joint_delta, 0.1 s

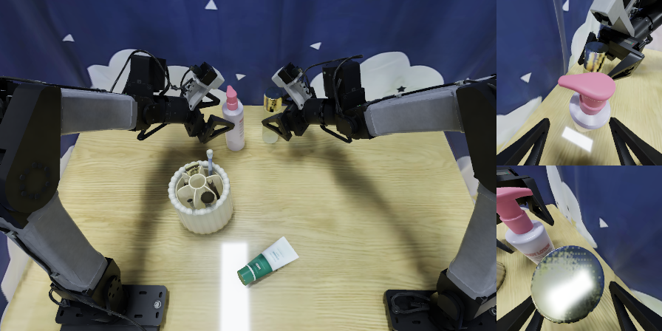R joints 26 113 63 17 -28 -17, 426 -9 102, 46 75 -48, 85 -53 -1, 85. L joints -10 102 55 4 47 32, 399 120 123, 37 -80 -47, -90 -43 2, 85. Camera -70 41 636, 53 2 -85, 2 -100 -1

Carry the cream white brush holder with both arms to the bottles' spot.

R499390474359515560501 L533414518306494500460
